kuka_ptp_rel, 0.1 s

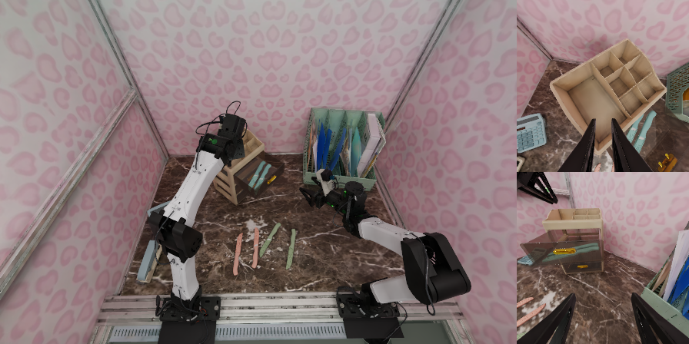R joints 13 83 35 36 -30 -5, 383 -134 199, 72 67 -17, 68 -73 -1, 75. L joints -23 110 125 -64 -22 -25, 465 171 316, 70 11 -70, 16 -99 1, 23. Camera -119 63 884, 64 0 -77, -1 -100 -1

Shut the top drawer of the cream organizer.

R: PTP_REL {A1 1.33, A2 0.49, A3 0.16, A4 0.47, A5 0.91, A6 0.21}
R: GRIP(75.6)
L: PTP_REL {A1 0.26, A2 0.80, A3 0.90, A4 -0.41, A5 0.30, A6 -0.07}
L: GRIP(23.2)
